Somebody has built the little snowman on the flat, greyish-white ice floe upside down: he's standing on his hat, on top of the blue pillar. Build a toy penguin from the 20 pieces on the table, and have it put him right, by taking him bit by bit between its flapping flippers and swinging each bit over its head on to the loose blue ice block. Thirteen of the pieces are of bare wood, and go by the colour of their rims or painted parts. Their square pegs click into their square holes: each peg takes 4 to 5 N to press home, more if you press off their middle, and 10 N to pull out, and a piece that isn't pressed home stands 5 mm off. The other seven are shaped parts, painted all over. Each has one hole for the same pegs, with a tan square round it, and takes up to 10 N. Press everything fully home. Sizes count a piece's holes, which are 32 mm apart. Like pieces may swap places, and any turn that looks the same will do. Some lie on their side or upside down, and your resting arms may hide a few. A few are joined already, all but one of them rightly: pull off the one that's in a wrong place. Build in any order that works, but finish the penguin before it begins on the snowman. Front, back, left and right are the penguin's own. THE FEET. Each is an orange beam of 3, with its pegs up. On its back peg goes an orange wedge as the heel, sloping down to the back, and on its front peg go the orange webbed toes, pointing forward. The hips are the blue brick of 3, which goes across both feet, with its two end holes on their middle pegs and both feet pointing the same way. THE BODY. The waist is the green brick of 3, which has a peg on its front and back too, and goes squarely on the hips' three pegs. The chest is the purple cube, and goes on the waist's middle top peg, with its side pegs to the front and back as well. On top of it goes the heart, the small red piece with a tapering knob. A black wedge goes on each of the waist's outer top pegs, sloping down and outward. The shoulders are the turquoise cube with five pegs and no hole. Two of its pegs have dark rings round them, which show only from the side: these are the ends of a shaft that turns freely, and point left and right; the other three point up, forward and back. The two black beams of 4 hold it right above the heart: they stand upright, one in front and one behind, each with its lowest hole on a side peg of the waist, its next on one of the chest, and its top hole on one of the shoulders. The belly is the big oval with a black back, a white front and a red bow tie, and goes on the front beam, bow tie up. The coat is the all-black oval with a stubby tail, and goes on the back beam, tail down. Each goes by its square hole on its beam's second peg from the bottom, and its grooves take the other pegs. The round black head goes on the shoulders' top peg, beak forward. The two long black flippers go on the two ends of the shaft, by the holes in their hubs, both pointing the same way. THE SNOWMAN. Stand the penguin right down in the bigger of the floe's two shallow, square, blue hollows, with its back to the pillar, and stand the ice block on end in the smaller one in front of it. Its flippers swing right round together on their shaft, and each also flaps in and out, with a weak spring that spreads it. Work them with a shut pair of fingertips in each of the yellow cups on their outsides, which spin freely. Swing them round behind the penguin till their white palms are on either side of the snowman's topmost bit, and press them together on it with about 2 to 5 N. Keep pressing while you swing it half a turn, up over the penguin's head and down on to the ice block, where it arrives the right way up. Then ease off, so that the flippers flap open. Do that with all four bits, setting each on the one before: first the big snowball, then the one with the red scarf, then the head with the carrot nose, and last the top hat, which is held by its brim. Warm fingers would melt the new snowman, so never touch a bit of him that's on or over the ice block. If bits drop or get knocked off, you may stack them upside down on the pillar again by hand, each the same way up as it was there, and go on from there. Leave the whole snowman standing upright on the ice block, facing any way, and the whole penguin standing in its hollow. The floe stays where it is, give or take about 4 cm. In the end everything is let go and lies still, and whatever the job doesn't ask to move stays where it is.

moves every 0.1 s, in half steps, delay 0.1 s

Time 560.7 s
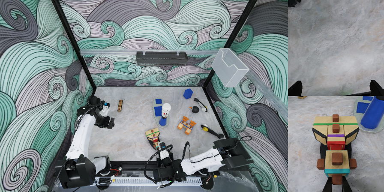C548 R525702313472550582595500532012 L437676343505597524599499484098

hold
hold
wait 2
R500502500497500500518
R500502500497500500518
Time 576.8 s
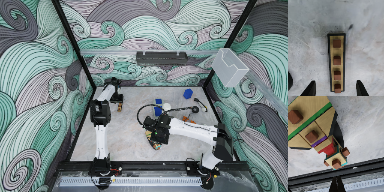C548 R523689318501600500597499474000 L444702407502599514600498500057

L503518500
L503518500
L503518500
L503518500
L503518500
L503514500
L503508500
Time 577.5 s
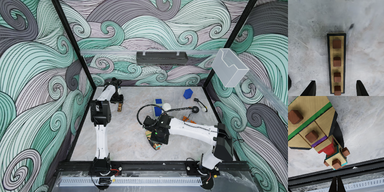C548 R523689318501600500597499474000 L444704407502599513600498500057

hold
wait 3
L498508501
L500514503
L501528504
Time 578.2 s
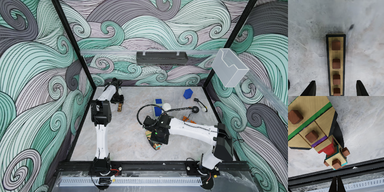C548 R523689318501600500597499474000 L445705407501599512600499501057

L503536503
L501536502
L501532502
L503526503
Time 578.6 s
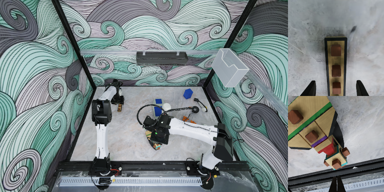C548 R523689318501600500597499474000 L445709408501599512600499501057

L501524502
L501520502
L500522500
L500522500
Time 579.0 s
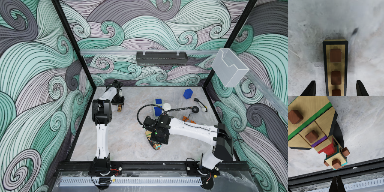C548 R523689318501600500597499474000 L445711409501599513600499501057

L500522500
L500518497
L500512497
L499508496
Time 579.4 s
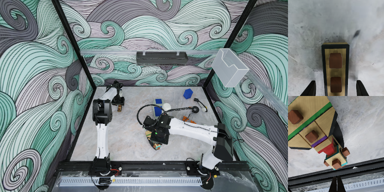C548 R523689318501600500597499474000 L445713409501599513600499501057

L500508497
L499508496
L499508496
L500508494
L500508494
L500508494
L500506494
L500506494
L500506494
L500506494
L500506494
L500506494
L499506496
L499506496
L499506496
L499506496
L500506497
L500504497
L500504497
hold
L500504497
R500490500
R500480500
R502470499503496500514 L500504497498498501460
R505464496504492502506 L500502497498498501460
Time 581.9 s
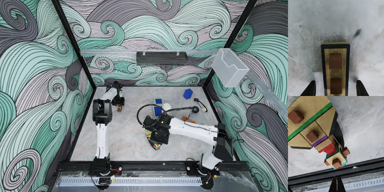C548 R522688318500600500597500474002 L445714409501599513600499501048

R509472489510480505509 L500492497500500500462
R515478487515472508500 L497480497498500501470
R517486480522462510516 L500464494498500501470
R514496480526456512511 L505446493500498500470
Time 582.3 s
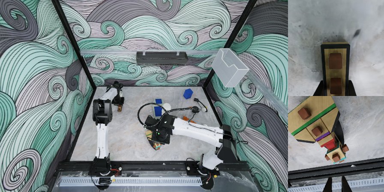C548 R524684317497600504598504483015 L445714409501599512600499501031

R510502484527454513517 L520438480
R505502488529454515511 L532434467502496499490
R499500493527458516517 L546430449502494499490
R496498495527462516512 L555426439503492497490
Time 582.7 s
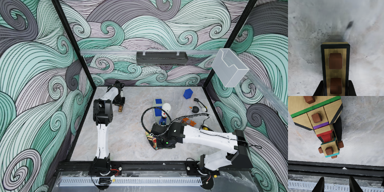C548 R528685313490599513599509506036 L449711406500600510600500502031

R493498498526466515506 L556430436504488499490
R495500497525468513512 L556438436504488499490
R495500497523470514512 L554444440504486499490
R496500495523470514506 L552448441504486499490
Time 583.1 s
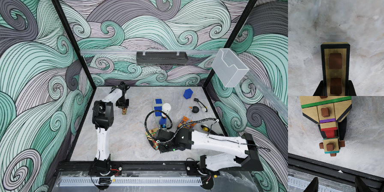C548 R530686311482596520596513524053 L459705395500600508600500504031

R493498498518478511500 L534452460507488499490
R490496498519478513512 L534452460507488499490
R490498498520476511512 L537452454507486499490
R496502493522472513506 L547450444507486499490
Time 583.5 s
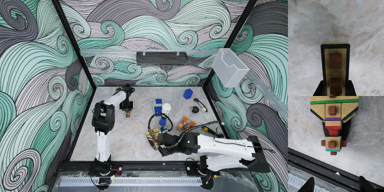C548 R531686309475594525592515536065 L467703386500600507600500508031

R493498498518480511500 L536454459507488499490
R492496499519480513513 L537452457507488499490
R490498498522478513513 L538454452504488499490
R493502492523474514507 L543454436503486500490
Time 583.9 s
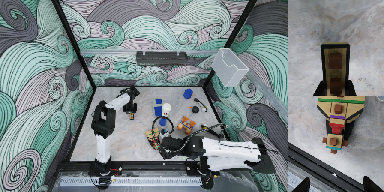C548 R532687308469591528587515548077 L475699379500600508599500512031

R492496497519480513500 L533458450503490500490
R489494499520480514513 L532458448503488500490
R489496496520478514513 L532458446503486500490
R493500492523476514506 L539458435503484500490
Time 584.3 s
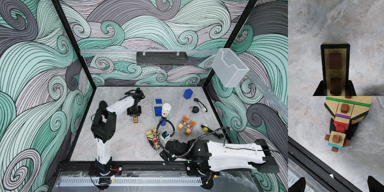C548 R534688307462587532580514558090 L483697371499600508599500515031

R492496497519482513500 L529460448503488500490
R487494498520482514506 L529458448503488500490
R489496496522480516506 L528460444504486502490
R492500494524476516500 L537458433503486503490
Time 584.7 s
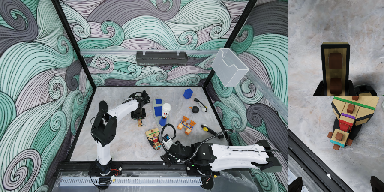C548 R535689305456583534573511568096 L491694363499600508598500518031

R489496496519482516500 L527460445504488502490
R487494498522484516500 L525460447503486500490
R488494495522482516500 L525458449504484502490
R492500491524478516500 L536454440504484502490
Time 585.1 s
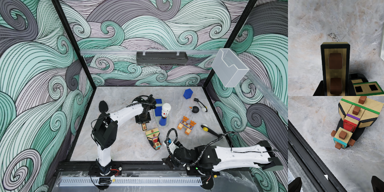C548 R536690304449578536566508575098 L498692355498600508598500521031

R489492496519484516500 L528454452506488500490
R487490498517486517500 L529450457507488499490
R485490497517488517500 L529450454507486499490
R489496494517486514500 L539446445507484499490
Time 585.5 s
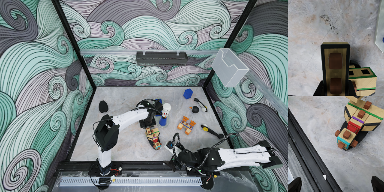C548 R537691303441572538557504582098 L506690345496600508597502525031

R489494496513490512500 L527454455506488498490
R486490499510492512500 L523460459506486500490
R486488499508494512500 L515468463504486502490
R487490498508494512500 L521466463504486502490
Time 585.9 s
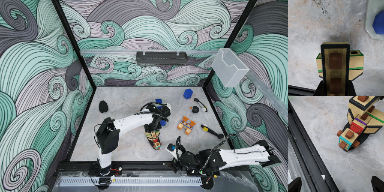C548 R537692302438568538553500585098 L513686337498600510596500528031

R487490498506496510500 L521472463503490503490
R487490498505496512500 L507480478502490506490
R486490499504498510500 L498492486502492506490
R486490499502500509500 L494500490502492506490
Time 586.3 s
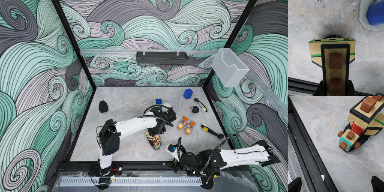C548 R537692302436567538551499586098 L519683332498599511595498531031

R486490499502500509500 L496502490502494506490
R486490499501500510500 L496506490501496504490
R486490499501500510500 L495510494
R487490498499500508500 L492512499
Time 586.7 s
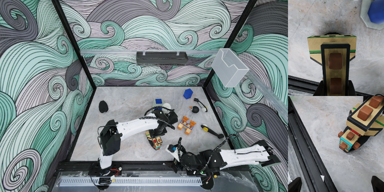C548 R537692302436566539550498586098 L520684330497599511594499533031

R489492499501500507500 L493514501
R489492499501500507500 L493512501
R489492499501500507500 L494506502
R489492499501500507500 L494500502
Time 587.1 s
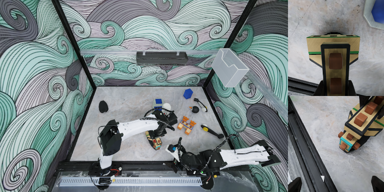C548 R537692302436566539550499586098 L520687330497599510594500534031

R489492499501500507500 L494496502
R489492499501500507500 L493496501
R492496499 L493496501
R496498498 L493496501
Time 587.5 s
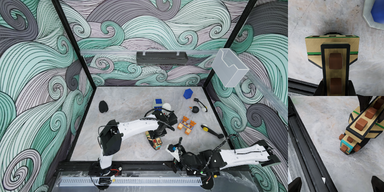C548 R536691302434564539551500586098 L520687330497599510594499534031

L492496499
L492496499
L493496501
L491496502
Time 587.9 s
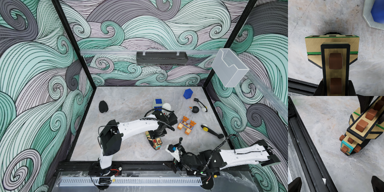C548 R536691302434564539550500586098 L520687330497599511594499534031

L491496502
L491496502
L491496502
L490502501
L489508499502500506490
L487512498502500506490
L492512499
L494512500
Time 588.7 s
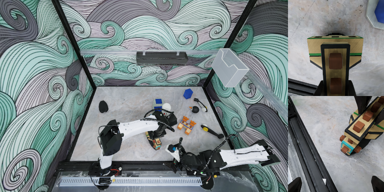C548 R536691302433564539550500586098 L519689329495599511594501534031

L498510501
L498506501
hold
hold
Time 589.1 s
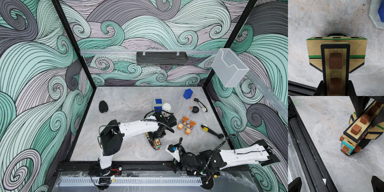C548 R536691302433564539550500586098 L518691329494599511594502534031

hold
L498496501
L497496500
L497496500
L497496500
L499496498
L499496498
L499496498
L497496500
L497496500
L499502498
L500506500
L500510500
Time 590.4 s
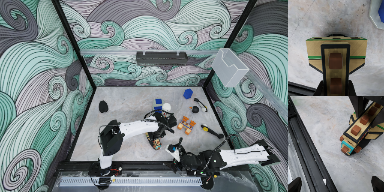C548 R536691302433564539550500586098 L518692329494599511594502534031

L503512500
L500514500
L503512500
L501510502
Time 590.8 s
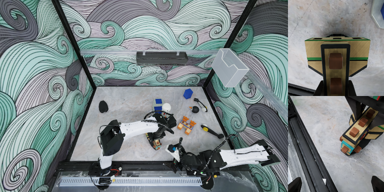C548 R536691302433564539550500586098 L518693329494599511594502534031

L501510502
L501510502
L501510502
L501510502
L501510502
L501510502
L500510500
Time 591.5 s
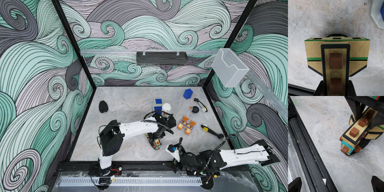C548 R536691302433564539550500586098 L518693329495599512594501534031

L500510500
L500510500
L500510500
L500510500
L500510500
L504510499
L509508498497500503490
L506508500
L505508503
L501508502
L498508501
L499508496
L499508493
L503508492
L508508491
L510508496
L513508500
L508508503
L504508507
L498510504
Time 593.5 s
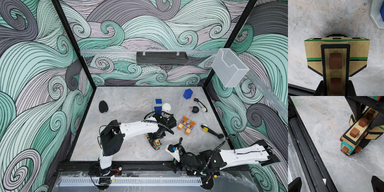C548 R536691302433564539550500586098 L518693329494599512594501534031

L494510500
L493504492
L494498487
L501498486
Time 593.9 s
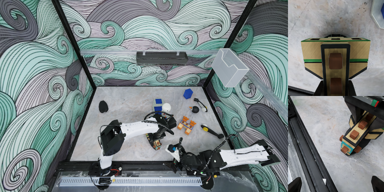C548 R536691302433564539550500586098 L519694329495599512594501534031

L505498488
L505498488
L502500493
L497502497
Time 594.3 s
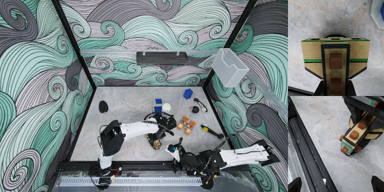C548 R536691302433564539550500586098 L519694329494599513594501535031

L497504497
L497504497
L499504496494502502490
L500504494494502502490
L500504494494502502490
L500504494494502502490
L499504496
L499504496
L499502496
L500502494
L500502494
L500502494
L500502494
L500502494
L500502494
L500502494
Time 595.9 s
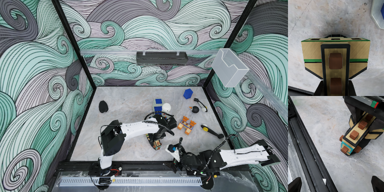C548 R536691302433564539550500586098 L519694329494599513594502535031

L499502496
L499502496
L499502496
L499506498500500500490
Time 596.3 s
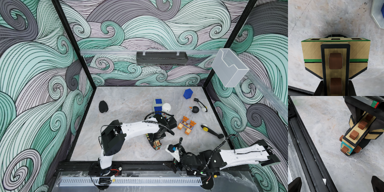C548 R536691302433564539550500586098 L519695329493599512594502534031

L499510498
L496522495497498503490
L492532491495498507490
L488544486492498509490
L484554482489498512490
L482564479486498515490
L478572474483498517490
L472576471480498520490
L470584468477498522490
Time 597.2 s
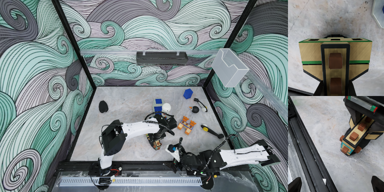C548 R536691302433564539550500586098 L519696329493599512594502534031

L473584468476498515490
L477578470475500508490
L477578470482500510490
L478582471489500515490
L477580470487500525490
L472578474488498532490
